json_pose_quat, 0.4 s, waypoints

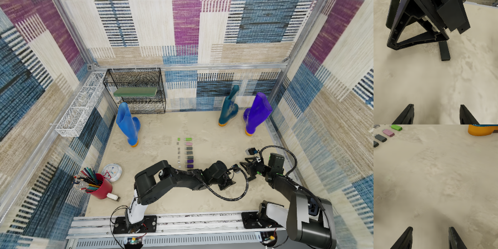R 276 -273 70, 69 47 -55, 55 -84 -3, 40. L 188 -183 64, 20 -79 -58, -96 -26 3, 49. Camera -120 53 896, 64 -1 -77, -3 -100 -1
{"right": {"position": [0.276, -0.273, 0.070], "rotation": [0.148, -0.847, -0.245, -0.448], "gripper": 0.040}, "left": {"position": [0.188, -0.183, 0.064], "rotation": [0.287, 0.710, -0.536, 0.355], "gripper": 0.049}}

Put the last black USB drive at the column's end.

{"right": {"position": [0.290, -0.347, 0.081], "rotation": [0.081, -0.872, -0.138, -0.463]}, "left": {"position": [0.188, -0.266, 0.047], "rotation": [0.264, 0.732, -0.494, 0.388], "gripper": 0.050}}
